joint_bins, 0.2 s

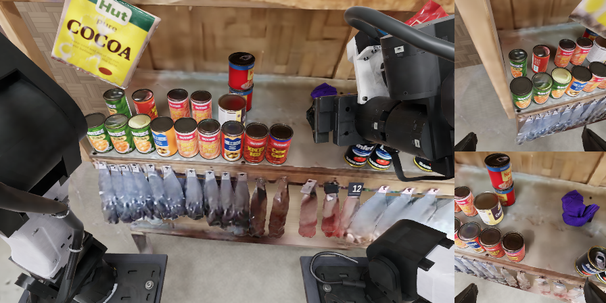R joints 35 29 37 -44 21 14, 208 -159 221, 83 14 -54, 17 -99 1, 87. L joints 70 68 54 -72 62 85, 203 355 222, 84 -26 -48, -29 -96 1, 86. Camera -129 12 494, 67 1 -74, 2 -100 0

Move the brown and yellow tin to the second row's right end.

done
